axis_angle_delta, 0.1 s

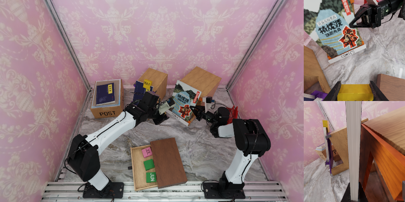R 434 -189 150, 66 75 -5, 69 -63 -35, 6. L 330 -12 221, 40 -63 -66, -90 -42 -13, 46. Camera -122 61 885, 63 0 -77, 0 -100 0

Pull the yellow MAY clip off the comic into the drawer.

right position: 0.0 -0.2 2.0; rotation: 0.01 -1.00 0.00 3.5; gripper: 0.0
left position: -3.8 3.0 -2.1; rotation: 0.75 0.56 -0.36 7.6; gripper: 0.0
